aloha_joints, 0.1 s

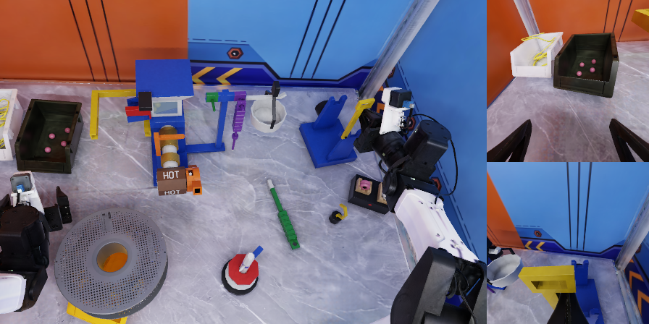R joints -22 94 61 19 -33 -5, 483 -397 241, 96 21 -21, 20 -98 -5, 0. L joints -6 92 20 49 -20 -1, 378 325 67, 89 26 -38, 23 -97 -13, 94. Camera 6 2 847, 50 -16 -85, -9 -99 14
[-0.099, 1.603, 0.349, 0.853, -0.357, -0.009, 1.00, -0.376, 1.646, 1.070, 0.324, -0.575, -0.091, 0.00]

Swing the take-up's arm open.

[-0.099, 1.603, 0.349, 0.853, -0.357, -0.009, 1.00, -0.351, 1.601, 1.025, 0.329, -0.541, -0.081, 0.00]
